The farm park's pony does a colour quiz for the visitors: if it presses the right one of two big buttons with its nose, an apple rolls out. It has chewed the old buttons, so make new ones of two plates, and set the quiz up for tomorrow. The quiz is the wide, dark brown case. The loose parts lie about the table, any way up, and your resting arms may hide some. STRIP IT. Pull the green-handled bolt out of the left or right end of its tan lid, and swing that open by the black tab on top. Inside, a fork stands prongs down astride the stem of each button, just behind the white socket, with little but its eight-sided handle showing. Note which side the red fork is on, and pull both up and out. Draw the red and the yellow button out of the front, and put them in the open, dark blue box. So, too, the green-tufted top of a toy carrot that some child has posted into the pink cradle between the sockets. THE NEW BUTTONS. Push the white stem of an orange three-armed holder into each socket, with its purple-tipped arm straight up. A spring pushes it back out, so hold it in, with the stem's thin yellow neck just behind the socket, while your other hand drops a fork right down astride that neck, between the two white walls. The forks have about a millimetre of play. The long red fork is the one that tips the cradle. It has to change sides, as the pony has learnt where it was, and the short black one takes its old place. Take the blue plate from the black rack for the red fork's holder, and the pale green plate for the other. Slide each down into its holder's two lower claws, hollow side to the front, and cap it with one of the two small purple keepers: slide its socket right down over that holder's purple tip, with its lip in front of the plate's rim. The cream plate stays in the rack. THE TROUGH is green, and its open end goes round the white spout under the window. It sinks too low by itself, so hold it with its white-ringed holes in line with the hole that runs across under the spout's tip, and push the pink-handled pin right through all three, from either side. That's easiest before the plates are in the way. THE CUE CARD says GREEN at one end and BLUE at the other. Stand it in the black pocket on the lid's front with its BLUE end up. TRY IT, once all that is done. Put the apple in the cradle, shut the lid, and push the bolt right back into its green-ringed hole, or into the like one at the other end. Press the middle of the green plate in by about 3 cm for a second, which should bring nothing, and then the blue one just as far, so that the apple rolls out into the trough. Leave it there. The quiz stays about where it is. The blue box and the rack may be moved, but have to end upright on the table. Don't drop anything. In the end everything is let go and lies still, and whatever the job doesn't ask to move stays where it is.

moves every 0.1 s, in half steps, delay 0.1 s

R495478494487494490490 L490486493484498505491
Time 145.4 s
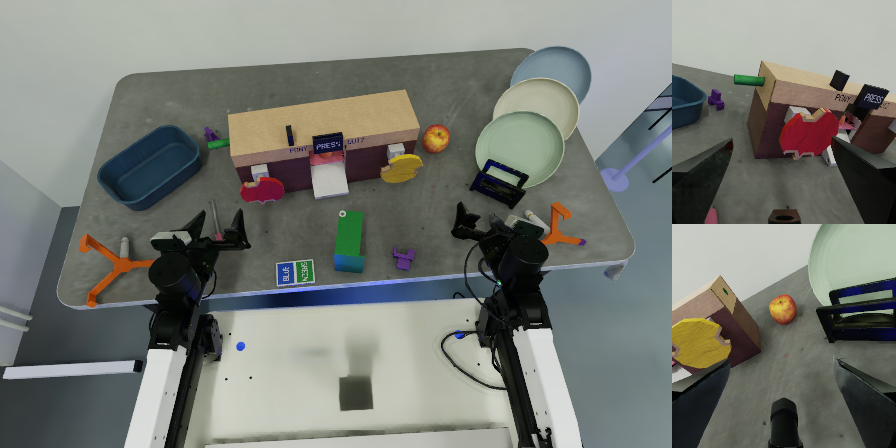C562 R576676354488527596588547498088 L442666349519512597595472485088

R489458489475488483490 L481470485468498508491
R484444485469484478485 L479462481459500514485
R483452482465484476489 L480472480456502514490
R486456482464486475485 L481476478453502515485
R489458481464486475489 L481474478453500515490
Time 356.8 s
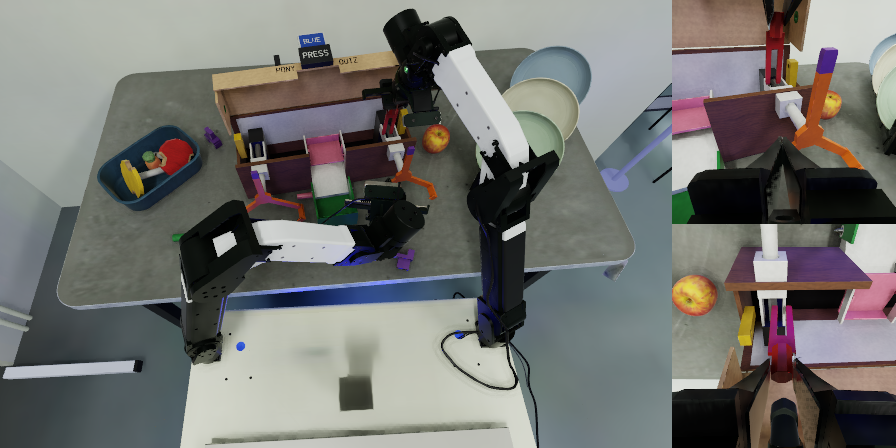C562 R531651403488591540402495482017 L532671370517528594599497483000

R511502496498496493490 L525524507504500505500
R511506496498498493490 L521520506
R511508496496498495490 L519518505502500504500
R508504496 L513518503
R508504496 L509516504
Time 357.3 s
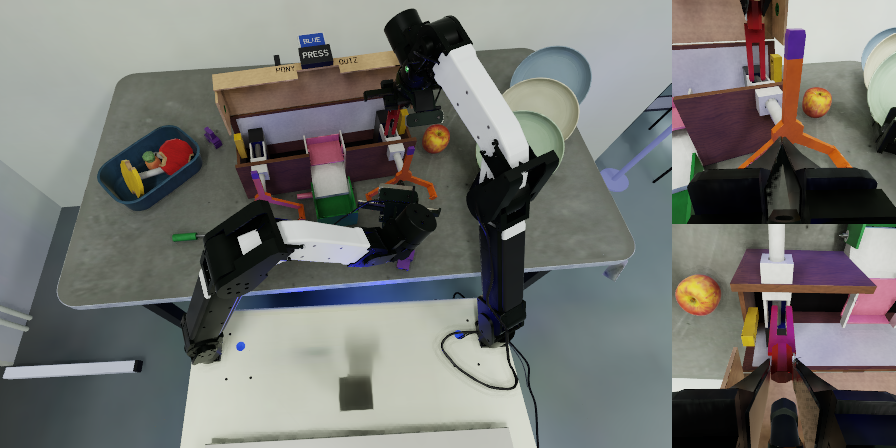C562 R532651403489591540402497481017 L537673371518527595598499481000

R506504495 L509518504
R506504495 L512518504501500506500
R505504496 L509518502
R504502498 L507516500
L508516503
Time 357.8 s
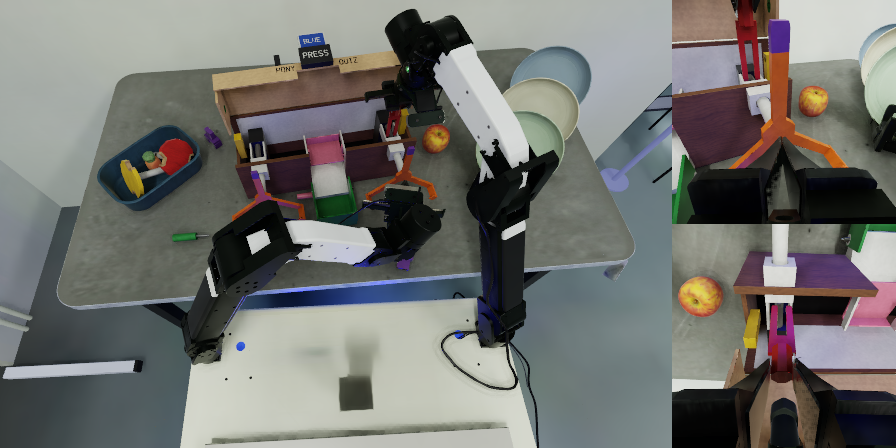C562 R533651402490592539402498480017 L540675371519527595598500481000

L506514502
L502514501
L497514500
L497514500
L497514500
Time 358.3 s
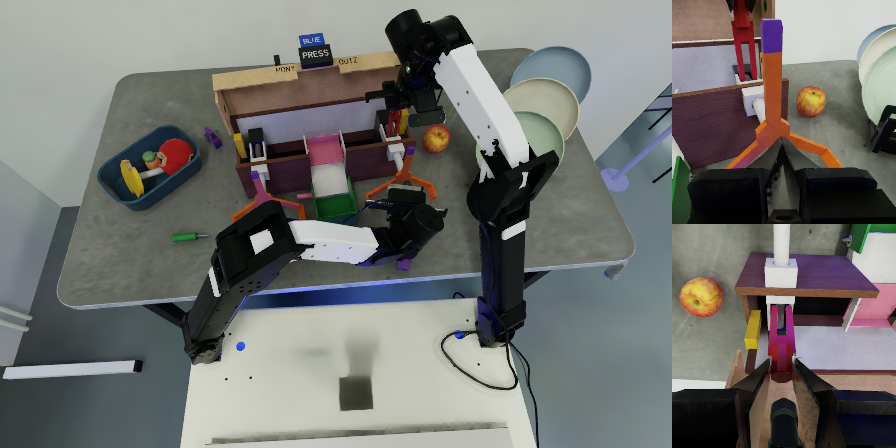C562 R533651402490592539402498480017 L541675372519527595598500481000

L497510500
L497506500
L497504500
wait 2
R500502503 L494504518
R499502504 L492504534502500501500
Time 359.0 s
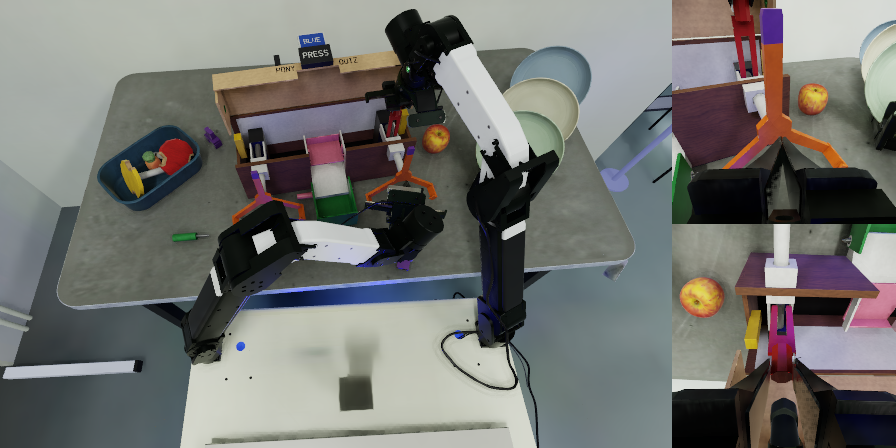C562 R533651402490592538402498480017 L540676372518527595598501481000

R500500503498502499490 L494502531
R500498503 L495498526
R501500498 L496496522
L495496519
L494498521
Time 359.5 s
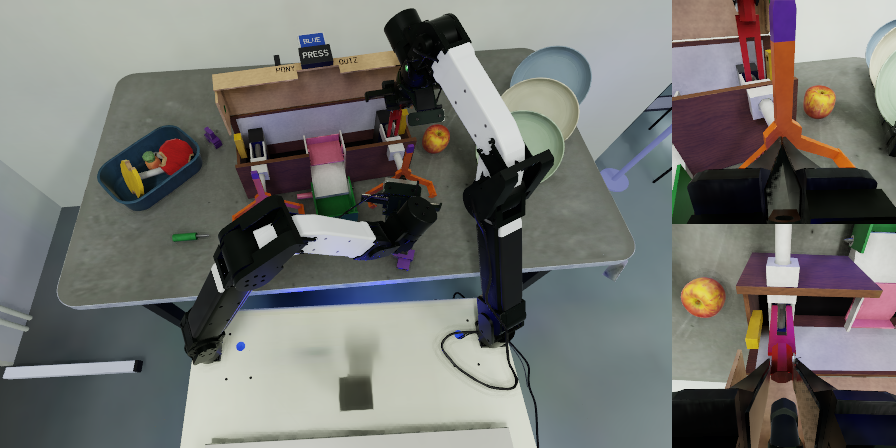C562 R533652403492593537402499480017 L539677377518527595598502481000

R499494502 L493496522
R499494502 L491496526
L487496530
L484496533
L483494535501494498500
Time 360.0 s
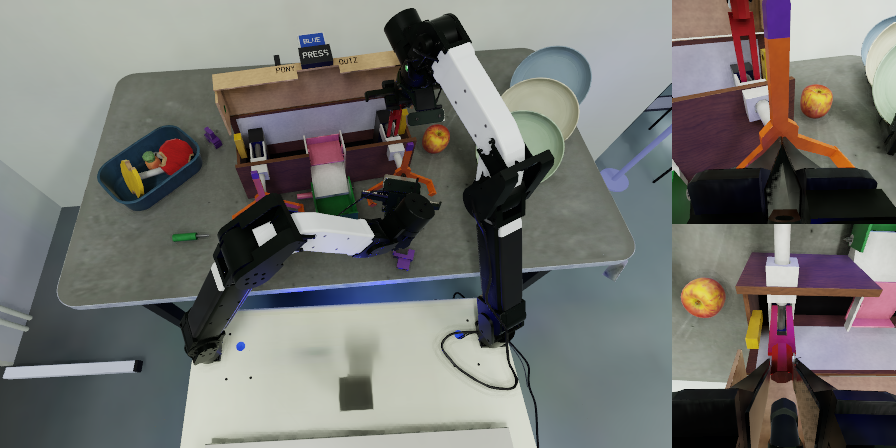C562 R533651403491592538402498481017 L540678379521528594597502478000

L483492532501492498500
L482492527503492500500
L484492521503494500500
L485492519504494498500
L485492519502494497500
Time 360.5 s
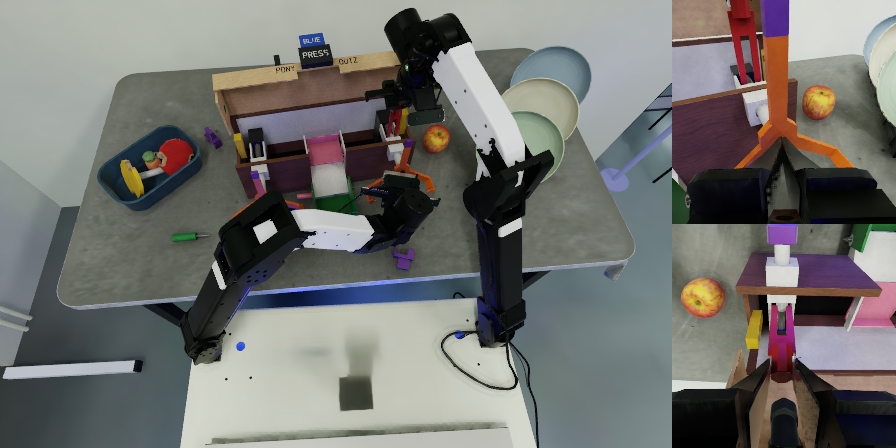C562 R533651403491592538402498481017 L539678381520528594597503478000

L484492518502494497500
L485494516501494498500
L490494510
L491494508
L490496507
